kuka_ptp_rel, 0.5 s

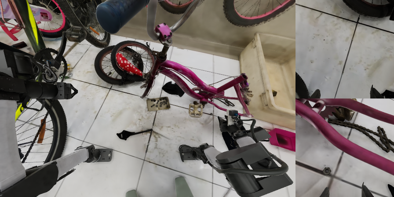R joints -69 73 23 -6 -47 -62, 206 -502 68, 82 -10 -57, 4 -98 22, 37. L joints 12 78 99 -85 6 11, 279 353 304, 45 -1 -89, -1 -100 1, 58. Camera 50 -2 715, 42 -2 -91, -2 -100 1

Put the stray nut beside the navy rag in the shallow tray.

R: PTP_REL {A1 2.53, A2 3.65, A3 -0.20, A4 3.97, A5 0.48, A6 -1.44}
R: GRIP(37.8)
L: PTP_REL {A1 0.06, A2 0.00, A3 -0.04, A4 0.02, A5 0.01, A6 0.03}
L: GRIP(58.2)
